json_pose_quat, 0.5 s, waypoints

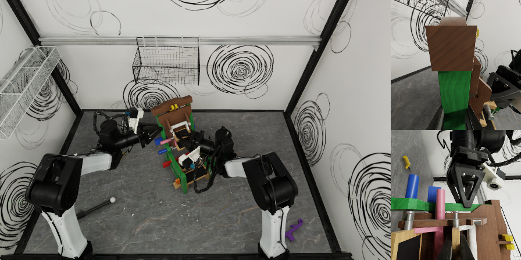R 416 -3 197, 38 93 0, 0 0 100, 8. L 452 86 214, 46 -89 -1, -84 -44 31, 26. Camera -125 -53 897, 64 -1 -77, -1 -100 1
{"right": {"position": [0.416, -0.003, 0.197], "rotation": [0.135, 0.136, 0.692, 0.696], "gripper": 0.008}, "left": {"position": [0.452, 0.086, 0.214], "rotation": [0.454, 0.658, -0.269, 0.537], "gripper": 0.026}}

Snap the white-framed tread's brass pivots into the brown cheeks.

{"right": {"position": [0.407, -0.017, 0.196], "rotation": [0.131, 0.131, 0.693, 0.697], "gripper": 0.034}, "left": {"position": [0.461, 0.093, 0.219], "rotation": [0.445, 0.659, -0.262, 0.546], "gripper": 0.058}}
